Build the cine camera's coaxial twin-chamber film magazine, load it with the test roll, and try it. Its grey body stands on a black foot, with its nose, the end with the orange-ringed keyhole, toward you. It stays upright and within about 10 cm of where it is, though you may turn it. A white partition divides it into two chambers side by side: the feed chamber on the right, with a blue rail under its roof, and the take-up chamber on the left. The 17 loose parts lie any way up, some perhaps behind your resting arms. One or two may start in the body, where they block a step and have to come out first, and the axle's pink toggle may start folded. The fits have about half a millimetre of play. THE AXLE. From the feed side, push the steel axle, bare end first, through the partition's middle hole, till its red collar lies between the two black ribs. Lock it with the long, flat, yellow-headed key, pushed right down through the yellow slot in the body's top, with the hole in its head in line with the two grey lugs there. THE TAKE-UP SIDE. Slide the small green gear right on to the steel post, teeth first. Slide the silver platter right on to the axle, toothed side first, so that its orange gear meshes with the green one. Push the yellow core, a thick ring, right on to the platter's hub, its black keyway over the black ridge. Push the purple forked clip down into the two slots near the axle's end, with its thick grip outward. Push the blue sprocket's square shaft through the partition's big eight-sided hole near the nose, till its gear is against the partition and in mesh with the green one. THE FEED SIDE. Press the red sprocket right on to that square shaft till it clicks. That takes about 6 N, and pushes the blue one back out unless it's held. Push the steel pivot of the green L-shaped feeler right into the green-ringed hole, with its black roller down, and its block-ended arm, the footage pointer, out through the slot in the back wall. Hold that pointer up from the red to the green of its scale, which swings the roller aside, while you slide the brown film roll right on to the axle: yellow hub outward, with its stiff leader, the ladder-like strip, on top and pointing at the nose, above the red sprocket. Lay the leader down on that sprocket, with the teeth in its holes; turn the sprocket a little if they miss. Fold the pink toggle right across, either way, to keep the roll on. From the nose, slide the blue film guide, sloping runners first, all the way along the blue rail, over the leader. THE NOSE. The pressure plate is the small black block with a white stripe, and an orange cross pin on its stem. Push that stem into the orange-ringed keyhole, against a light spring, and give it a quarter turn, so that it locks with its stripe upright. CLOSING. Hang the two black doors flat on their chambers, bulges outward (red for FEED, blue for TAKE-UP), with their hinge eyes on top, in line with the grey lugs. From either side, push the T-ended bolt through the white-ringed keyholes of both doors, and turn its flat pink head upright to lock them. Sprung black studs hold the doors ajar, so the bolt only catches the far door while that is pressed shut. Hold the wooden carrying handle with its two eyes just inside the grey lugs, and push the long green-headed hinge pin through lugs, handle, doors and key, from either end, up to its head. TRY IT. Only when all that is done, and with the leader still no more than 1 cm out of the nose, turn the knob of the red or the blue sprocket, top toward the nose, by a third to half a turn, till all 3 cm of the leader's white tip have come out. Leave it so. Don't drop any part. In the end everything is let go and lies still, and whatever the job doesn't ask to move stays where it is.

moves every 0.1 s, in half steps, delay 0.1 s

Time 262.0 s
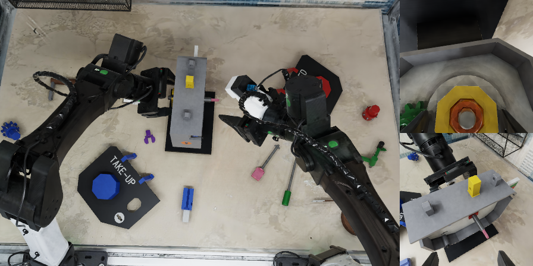C572 R515691322428551547553497585057 L487720338572569508505483598065

L452456500
L464458496
L479462492505504495500
L495466488508506494500
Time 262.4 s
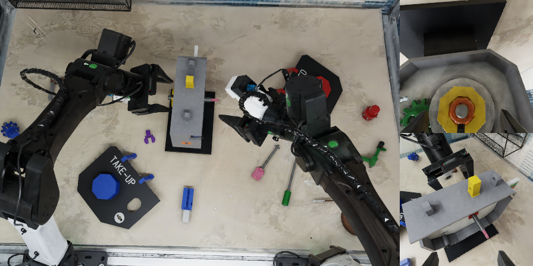C572 R515691322428551547553497585057 L481719339570571508503485599065

L501466490508504494500
L500464492508504494500
L501466490508504494500
L500472492506504493500
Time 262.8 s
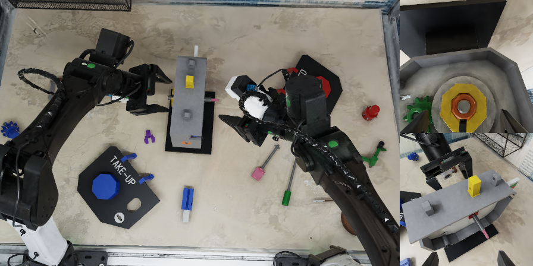C572 R515691322428551547553497585057 L481716338571570509504483599065

L502486494
L499500496
L499510498
L498510499
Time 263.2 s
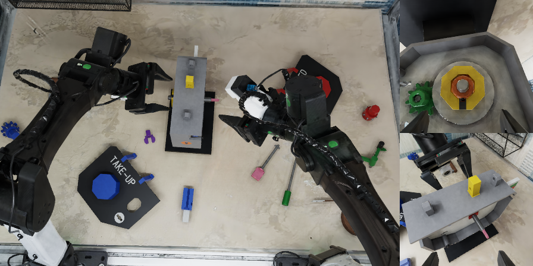C572 R515691322428551547553497585057 L481713338573568509505481598065

L498508499
L499506502
L500506500
L500506500
L500506500
L499504502
L499504502
L480494497496506493500
L463486492491510487500
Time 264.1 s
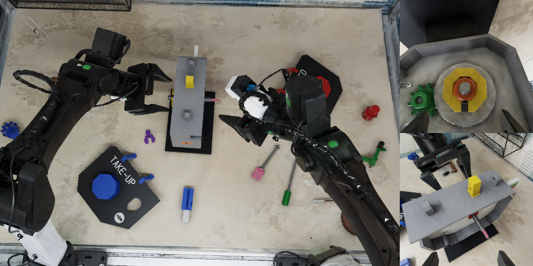C572 R515691322428551547553497585057 L480714337573567508505482598065

L453480491490514483500
L467480491492514485500
L482484491492516475460
L490488491490518466460
